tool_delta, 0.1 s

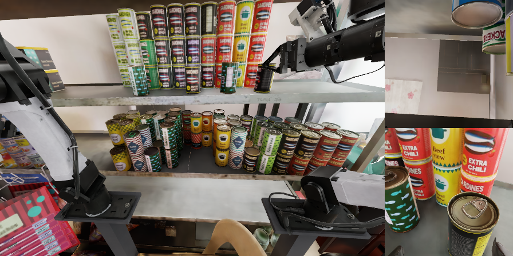R 233 25 422, -36 25 90, 93 -1 37, 68. L -556 189 395, 10 55 83, -100 4 9, 92. Camera 407, -1 46 89, 100 3 0

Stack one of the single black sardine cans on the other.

R476517515479504507515 L500500500500500500500
